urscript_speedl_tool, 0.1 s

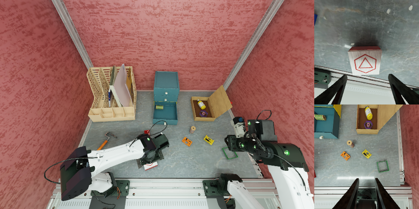R 368 566 225, 0 87 50, 100 0 1, 34. L -32 724 173, 2 100 0, 94 -2 33, 93. Camera 799, 1 78 63, 100 -1 0

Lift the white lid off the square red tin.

speedl(in_tool([0.000, 0.000, 0.000, 0.00, 0.00, 0.00]), a=5) # right
rq_move(163) # right
speedl(in_tool([0.007, -0.011, 0.026, 0.04, -0.05, 0.02]), a=5) # left
rq_move(0) # left
